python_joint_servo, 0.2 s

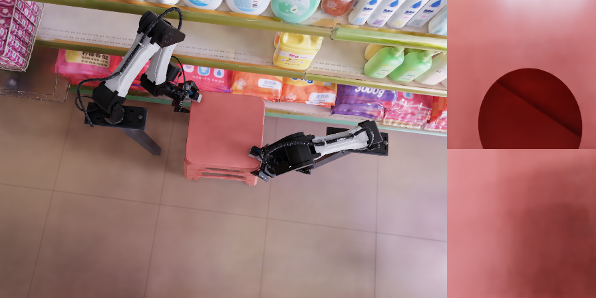R joints 112 162 36 72 17 34, -76 -106 -58, 5 64 -76, 96 -25 -15, 93. L joints -34 164 36 65 41 60, 157 181 -54, -8 -74 -67, -98 19 -10, 93. Camera -273 24 1147, 20 1 -98, 11 -99 1
right.servo_j([1.958, 2.821, 0.636, 1.264, 0.293, 0.591])
right.gripper.move(0.093)
left.servo_j([-0.587, 2.860, 0.633, 1.133, 0.721, 1.041])
left.gripper.move(0.093)

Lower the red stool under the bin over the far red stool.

right.servo_j([1.963, 2.760, 0.581, 1.198, 0.200, 0.610])
right.gripper.move(0.094)
left.servo_j([-0.556, 2.843, 0.586, 1.100, 0.668, 1.171])
left.gripper.move(0.094)
